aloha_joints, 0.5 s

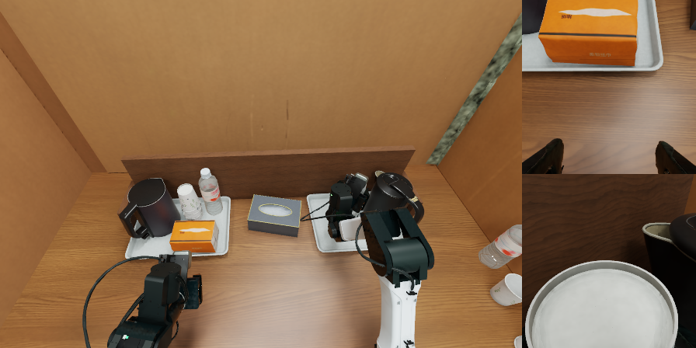R joints 7 125 63 50 45 9, 535 -312 131, 76 -63 -14, -64 -77 0, 60. L joints -10 33 28 -41 -8 -7, 216 233 153, 71 1 -70, 1 -100 0, 54. Camera -43 31 820, 69 0 -73, -2 -100 -2
[-0.178, 0.575, 0.489, -0.707, -0.136, -0.129, 0.61, 0.122, 2.182, 1.094, 0.875, 0.792, 0.151, 0.68]

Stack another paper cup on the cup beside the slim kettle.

[-0.178, 0.575, 0.489, -0.707, -0.136, -0.129, 0.62, 0.122, 2.277, 1.090, 0.946, 0.792, 0.153, 0.56]
